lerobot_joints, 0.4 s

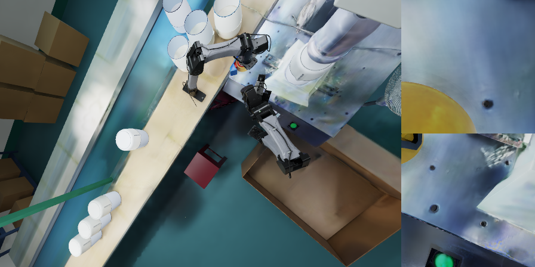R joints 64 64 57 -50 27 33, 186 -92 176, 61 25 -75, 39 -92 1, 84. L joints -39 115 96 -64 -1 -28, 321 55 72, 11 -5 -99, -20 -98 2, 27. Camera -49 -142 968, -18 22 -96, 55 -79 -28
{"right_j1.pos": 63.9, "right_j2.pos": 63.8, "right_j3.pos": 57.2, "right_j4.pos": -49.6, "right_j5.pos": 26.7, "right_j6.pos": 32.9, "right_grip.pos": 91, "left_j1.pos": -39.5, "left_j2.pos": 114.7, "left_j3.pos": 95.9, "left_j4.pos": -64.2, "left_j5.pos": -0.9, "left_j6.pos": -27.9, "left_grip.pos": 29}

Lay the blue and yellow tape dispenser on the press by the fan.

{"right_j1.pos": 71.6, "right_j2.pos": 71.9, "right_j3.pos": 56.4, "right_j4.pos": -40.2, "right_j5.pos": 34.3, "right_j6.pos": 39.0, "right_grip.pos": 90, "left_j1.pos": -43.5, "left_j2.pos": 125.1, "left_j3.pos": 113.2, "left_j4.pos": -73.1, "left_j5.pos": -5.0, "left_j6.pos": -53.8, "left_grip.pos": 0}
